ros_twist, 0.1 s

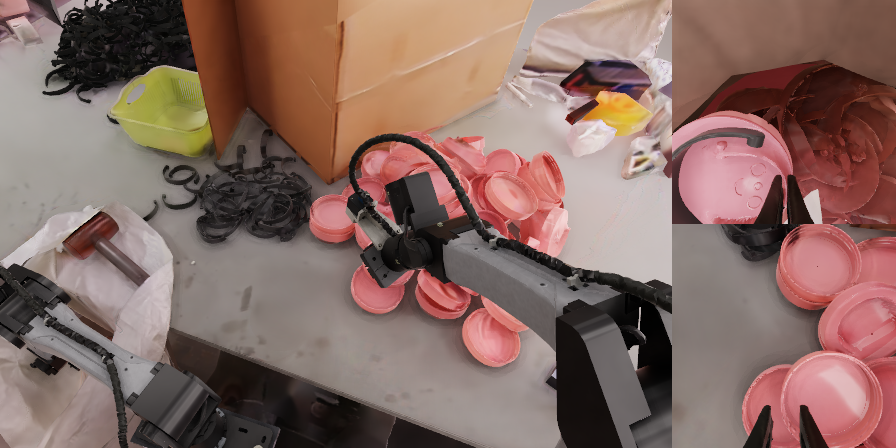R 325 54 105, 35 47 -81, 84 -54 5, 21. L 82 672 -312, 5 28 -96, 98 -20 -1, 6. Camera -109 -8 717, 61 18 -77, 29 -96 0

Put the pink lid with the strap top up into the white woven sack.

right_twist: {linear: {x: 0.000, y: 0.000, z: 0.000}, angular: {x: 0.00, y: 0.00, z: 0.00}}
right_gripper: {position: 0.022}
left_twist: {linear: {x: 0.000, y: -0.005, z: 0.000}, angular: {x: 0.00, y: 0.00, z: 0.00}}
left_gripper: {position: 0.000}
